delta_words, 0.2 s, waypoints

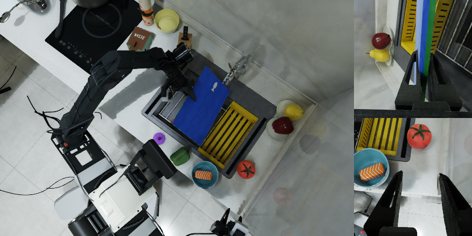R 190 890 -162, 41 61 67, 85 1 -53, 39. L 64 968 271, 59 55 -59, -55 81 21, 8. Camera 1320, 0 98 19, 100 0 0

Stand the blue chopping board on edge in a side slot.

R right 0 open 1 L left 7 up 29 away 5 tipnear 3 ccw 12 tipleft 10 close 8
